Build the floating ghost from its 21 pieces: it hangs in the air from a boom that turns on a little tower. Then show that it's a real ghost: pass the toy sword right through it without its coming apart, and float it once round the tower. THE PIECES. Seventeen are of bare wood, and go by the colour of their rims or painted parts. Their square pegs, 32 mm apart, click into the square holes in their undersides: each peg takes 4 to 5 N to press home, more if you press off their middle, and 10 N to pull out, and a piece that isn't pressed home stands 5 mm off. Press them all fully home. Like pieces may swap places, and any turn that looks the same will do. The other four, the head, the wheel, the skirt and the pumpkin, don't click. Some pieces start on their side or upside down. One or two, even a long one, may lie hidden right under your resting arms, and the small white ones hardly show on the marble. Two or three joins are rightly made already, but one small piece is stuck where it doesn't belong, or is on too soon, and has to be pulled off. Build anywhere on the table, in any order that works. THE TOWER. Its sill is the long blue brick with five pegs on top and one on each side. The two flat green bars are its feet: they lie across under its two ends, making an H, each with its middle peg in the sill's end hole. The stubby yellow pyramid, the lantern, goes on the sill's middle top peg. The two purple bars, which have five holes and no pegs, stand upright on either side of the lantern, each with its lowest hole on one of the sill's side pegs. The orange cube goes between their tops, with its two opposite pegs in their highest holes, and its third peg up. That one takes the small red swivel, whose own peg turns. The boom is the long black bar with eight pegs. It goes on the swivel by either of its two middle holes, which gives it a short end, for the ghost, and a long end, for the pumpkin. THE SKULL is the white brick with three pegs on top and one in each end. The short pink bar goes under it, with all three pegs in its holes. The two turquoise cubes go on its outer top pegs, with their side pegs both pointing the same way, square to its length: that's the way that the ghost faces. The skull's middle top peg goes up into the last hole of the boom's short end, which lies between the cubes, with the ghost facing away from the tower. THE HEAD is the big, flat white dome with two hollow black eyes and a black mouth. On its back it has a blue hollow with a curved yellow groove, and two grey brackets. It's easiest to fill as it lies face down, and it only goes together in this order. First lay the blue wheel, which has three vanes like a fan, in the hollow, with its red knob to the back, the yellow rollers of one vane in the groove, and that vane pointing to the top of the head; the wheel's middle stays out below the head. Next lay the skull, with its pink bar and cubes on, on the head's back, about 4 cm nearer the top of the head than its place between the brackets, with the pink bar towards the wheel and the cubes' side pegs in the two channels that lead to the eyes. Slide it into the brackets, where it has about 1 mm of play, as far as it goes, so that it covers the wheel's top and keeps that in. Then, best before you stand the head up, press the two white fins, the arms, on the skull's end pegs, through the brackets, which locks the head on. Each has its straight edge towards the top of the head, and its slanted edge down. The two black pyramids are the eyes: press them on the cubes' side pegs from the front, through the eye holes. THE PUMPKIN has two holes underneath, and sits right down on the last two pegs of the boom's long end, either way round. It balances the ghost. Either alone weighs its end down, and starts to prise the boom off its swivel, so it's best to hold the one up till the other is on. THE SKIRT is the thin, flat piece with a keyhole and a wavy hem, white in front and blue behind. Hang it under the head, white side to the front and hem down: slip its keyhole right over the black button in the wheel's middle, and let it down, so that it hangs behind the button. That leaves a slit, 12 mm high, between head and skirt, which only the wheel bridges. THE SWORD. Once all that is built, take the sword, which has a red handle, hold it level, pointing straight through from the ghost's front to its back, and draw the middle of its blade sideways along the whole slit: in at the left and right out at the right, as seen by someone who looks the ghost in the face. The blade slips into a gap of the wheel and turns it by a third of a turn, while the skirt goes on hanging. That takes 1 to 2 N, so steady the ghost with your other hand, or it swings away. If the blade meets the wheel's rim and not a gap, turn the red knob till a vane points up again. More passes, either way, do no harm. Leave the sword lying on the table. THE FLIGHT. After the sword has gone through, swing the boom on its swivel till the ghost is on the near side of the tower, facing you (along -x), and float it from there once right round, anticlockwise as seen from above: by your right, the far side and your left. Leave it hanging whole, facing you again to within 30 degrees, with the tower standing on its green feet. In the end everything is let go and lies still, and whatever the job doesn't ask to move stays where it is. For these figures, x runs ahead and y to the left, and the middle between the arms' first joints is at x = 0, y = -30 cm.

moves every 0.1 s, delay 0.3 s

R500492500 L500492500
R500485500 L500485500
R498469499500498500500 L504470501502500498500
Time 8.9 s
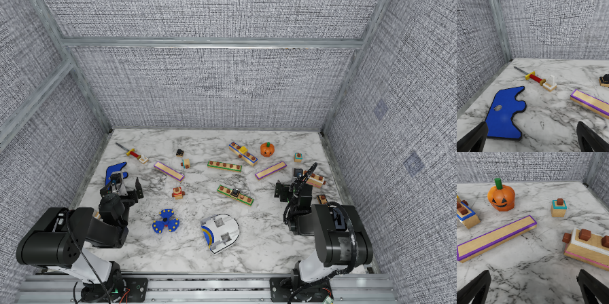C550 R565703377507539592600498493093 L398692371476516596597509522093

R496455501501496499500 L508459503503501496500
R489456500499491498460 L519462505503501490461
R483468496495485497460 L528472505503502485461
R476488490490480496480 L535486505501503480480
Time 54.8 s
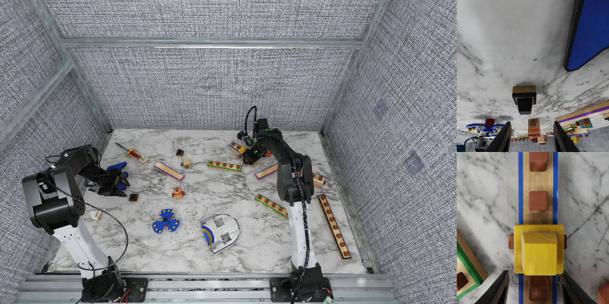C550 R525716417469591528569501573043 L397707366545589506500493600044

R500498502501500499470
R500498502501500499470
R499499502
R499498502
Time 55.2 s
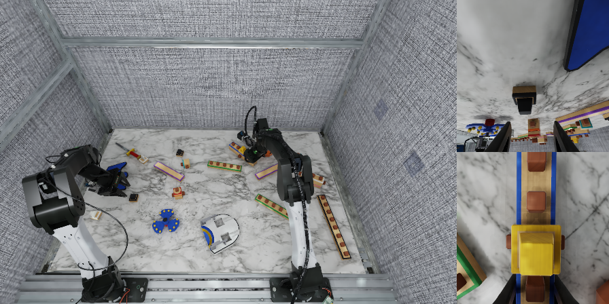C550 R525716417470591528569500573031 L397707366545589506500493600044

R500498502
R500498502
R500498502
R500498502
R500498502
R499499502
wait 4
R500493500
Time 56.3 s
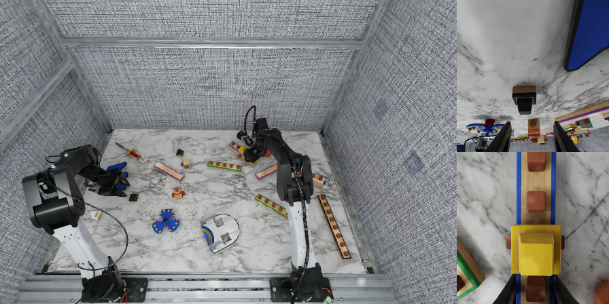C550 R525715418470591529569499573031 L397707366545589506500493600044

R500487499
R503473494499503500490
R505460488498507500490
R510450477497514499490
R513438470497520499490
R515433465499524500490
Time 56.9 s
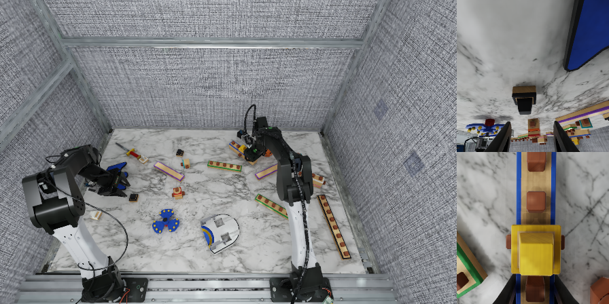C550 R525714417471592528569500572031 L397707366545589506500493600044

R517438462499526500490
R520454459497528499490
R521467458496529499490
R521475458496530499490
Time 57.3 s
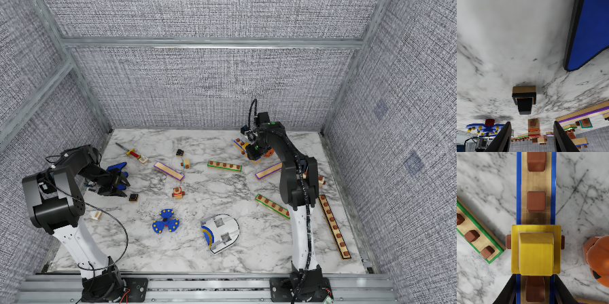C550 R528701410478593528581501559031 L397707366545589506500493600044

R521477458498530499490
R521477460500531499490
R521479461502531499490
R521484462503531499490
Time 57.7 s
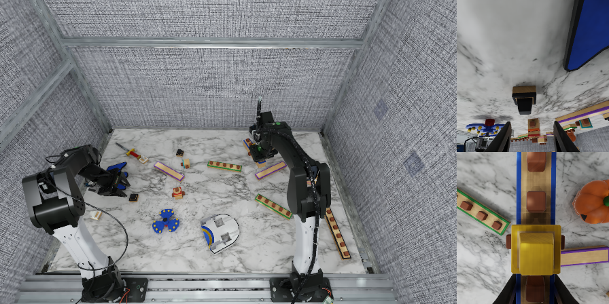C550 R533693398488595528593501536031 L397707366545589506500493600044

R522489463504531499490
R522494464506531499490
R522497467508531498490
R522501468509531498490
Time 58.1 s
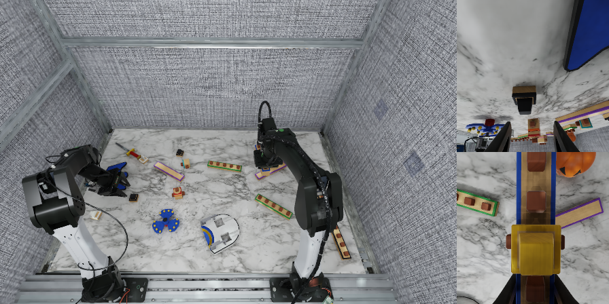C550 R538690385498596528600500509031 L397707366545589506500493600044

R521504470511531499490
R522510471512531499490
R521512474512529499490
R517507484511522499490
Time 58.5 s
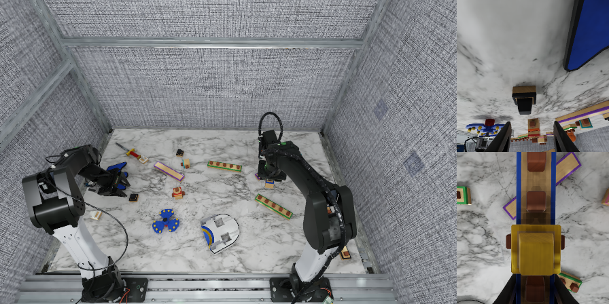C550 R543692373508596528598497482031 L397707366545589506500493600044

R514506490511519499490
R513506494511516499490
R512508492510514498490
R511506493508511498490
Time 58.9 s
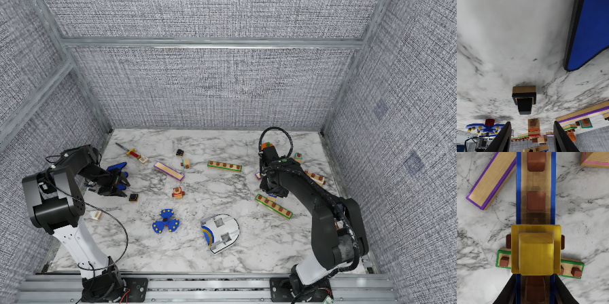C550 R547698363517594529591497459031 L397707366545589506500493600044

R509504497508508498490
R509502499508507499490
R508502499507506498490
R508502498506505498490
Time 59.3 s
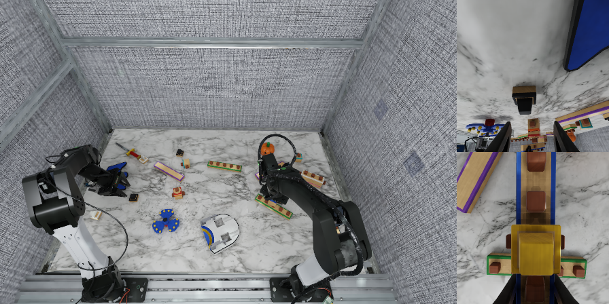C550 R549703360520593531586498449031 L397707366545589506500493600044

R508502499506504498490
R508503498505503498490
R508503499505503498490
R507500500504503498490
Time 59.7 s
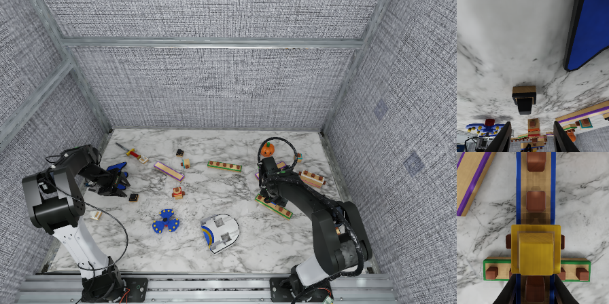C550 R549705360521592532584500446031 L397707366545589506500493600044

R507498500504503498490
R507498499504502497490
R507498499503502497490
R508498498503502497490
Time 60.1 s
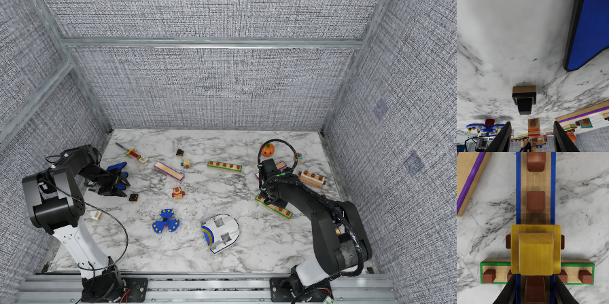C550 R549707360521592533584500446031 L397707366545589506500493600044

R508498498503502497490
R508498498503502497490
R508498498503502497490
R508498498503502497490
R508498497503502497490
R507497498503502498490
R504496500502501499490
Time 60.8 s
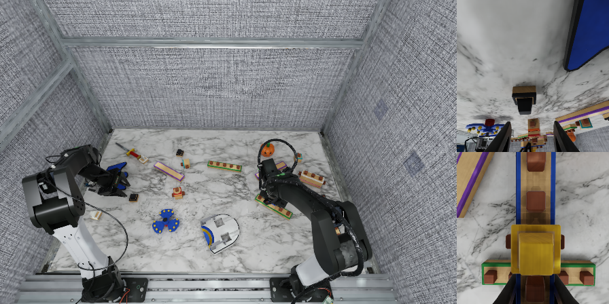C550 R549707360521592534584501445031 L397707366545589506500493600044

R503496501
R503497500
R503497500
R503497501
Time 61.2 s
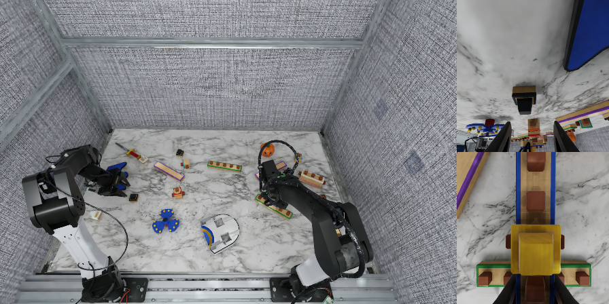C550 R550707359523591534583500445031 L397707366545589506500493600044

R503497500
R502497500
R502497500
R502497500
R503497501
R503497501
R503497501
R502497500
R502497500
R503499503
R503501505
R503501505
R504503505
R505505505
R505505504
R503506501498500499490
R502505500
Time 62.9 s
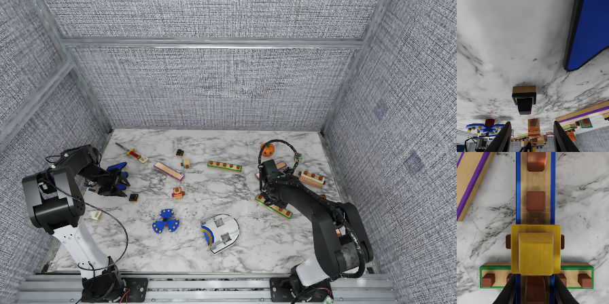C550 R550707361522591536583501445031 L397707366545589506500493600044

R502505500
R502504500
R502504500
R502504500
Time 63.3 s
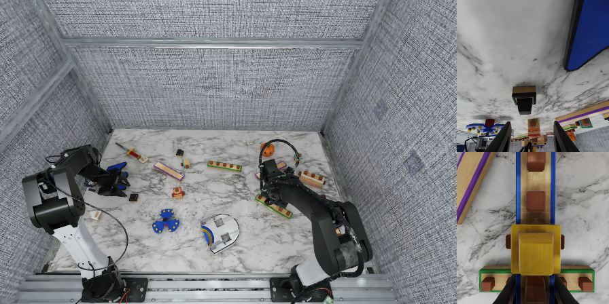C550 R551707361523591536583501444031 L397707366545589506500493600044

R502503500
R502504500
R502504500
R502504500
R502504500
R502504500
R502503500
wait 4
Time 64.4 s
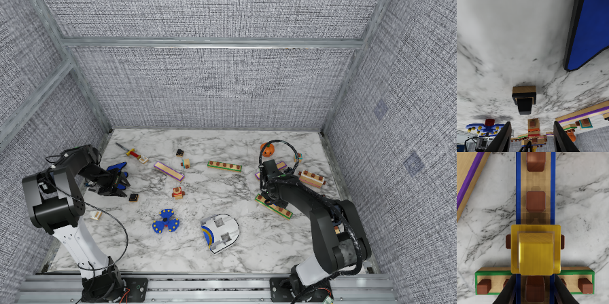C550 R551708361523591534583500444031 L397707366545589506500493600044

R500500501
R500500502
R500501502
R500500502500499500490
R500500502
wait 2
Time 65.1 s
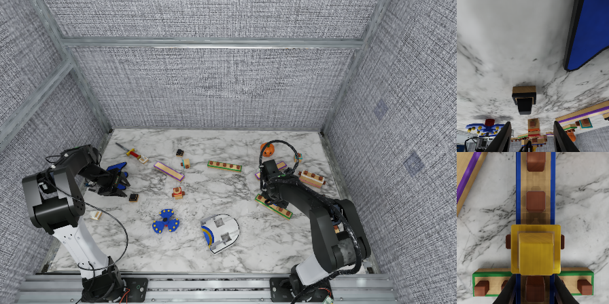C550 R551709361524591534583499445031 L397707366545589506500493600044

hold
hold
hold
hold
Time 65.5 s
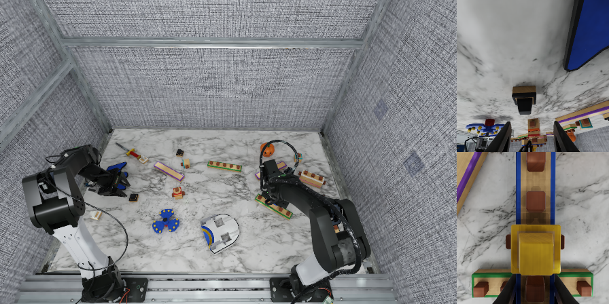C550 R552709361524591534584499445031 L397707366545589506500493600044

hold
R498500500
R497500500500499500490
R497501500
R497501500
R498502501
R498502500
R498503500499499500490
R498503500
R498503500
R498503500
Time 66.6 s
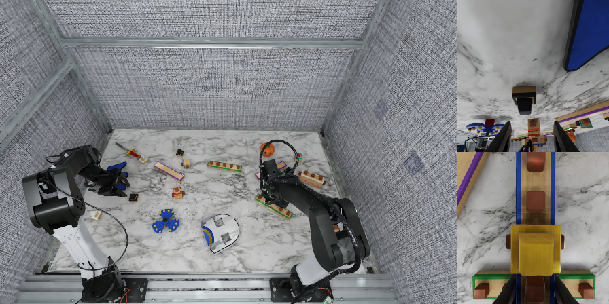C550 R551709362523591534584499445031 L397707366545589506500493600044

R498503499
R498503499
R498503499
R498503499
R498503499
R498503499
R499503499
R498503498
R498503498499499500490
R500503497
R502503497499500500490
R503503497
R504503497499501500490
R503503498
R503504499
R500504499
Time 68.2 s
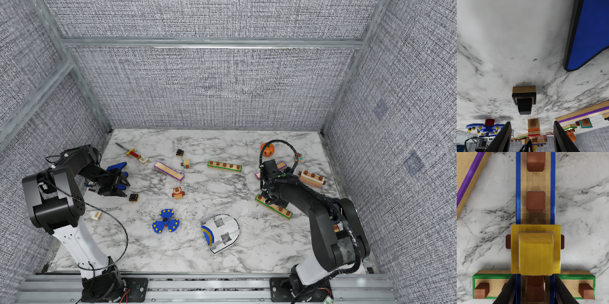C550 R551709362523591535584499446031 L397707366545589506500493600044

R498504499498500499490
R497504498
R497504496498499500490
R500504494
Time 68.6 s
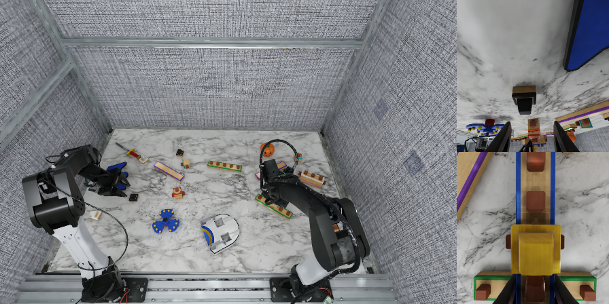C550 R551709362523591535584499446031 L397707366545589506500493600044

R501504493498500500490
R502504493
R503504493498501500490
R503504493
R502504493
R501504493
R501504493
R501504493
R502504493
R501504493
R501504493
R501497496
R501491498499500500490
R500489497500500500490
R499487497501499500490
R499489496503499501490
R499490495504499501490
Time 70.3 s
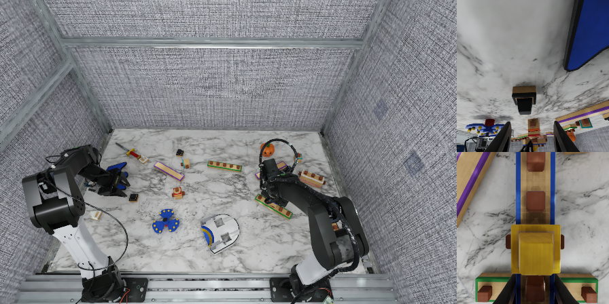C550 R551709363523591535584499446031 L397707366545589506500493600044

R499491496504499501490
R498491498504499501490
R497491502504499501490
R498491503504499501490
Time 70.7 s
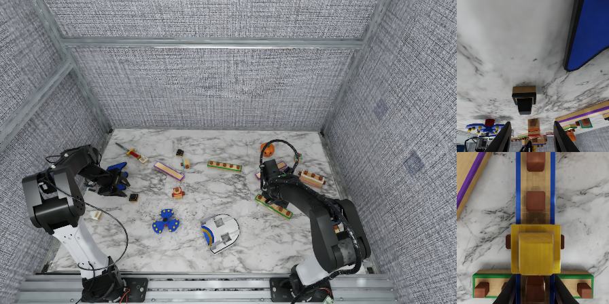C550 R552709361523591535584499446031 L397707366545589506500493600044

R498490503504500501490
R498490502504500501490
R498491502504500501490
R498491502504500501490
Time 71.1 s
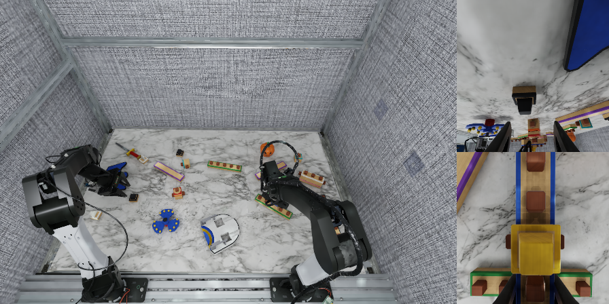C550 R552709360523591535584499447031 L397707366545589506500493600044

R498491502504499501490
R498490502504499501490
R498490503504500501490
R498490503504500501490
R498490503504500501490
R498490503504500501490
R498490503504500501490
R498490503504500501490
R498491503503500501490
R499494502
R500497501
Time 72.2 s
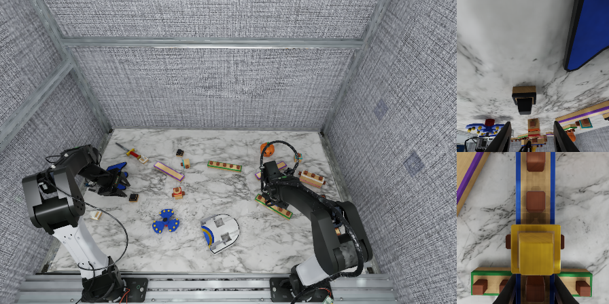C550 R552708361523590536585500447031 L397707366545589506500493600044

R500498501
R500498501
R500498501
R500498501
R500498501
R500498501
R500500502
R500502503499501500490
R500504503
R499505503498502500490
R500505502
R500505501
R500504501
R500503501
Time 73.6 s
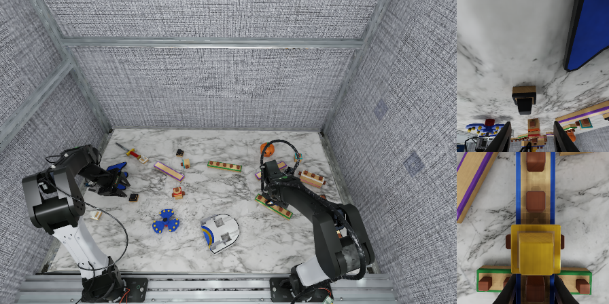C550 R551707361522590537584501446031 L397707366545589506500493600044

R500503501
R500504501
R500504501
R500503501
R500503501
R500503501
R500504501
R500504501
R500503501
R500503501
R500503502
R500503501
R500503501
R500502501
R500502502
R500502501
R500502501
R500502501
R500502502
R500502502
R500502501
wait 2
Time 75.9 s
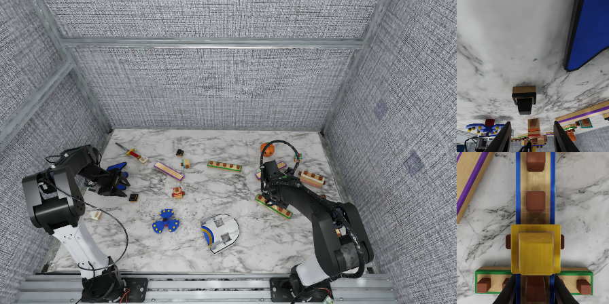C550 R551708361523590536584501446031 L397707366545589506500493600044

R500502502
R500502503
R499503504
R499503504499501500490
R500503503
R500503503
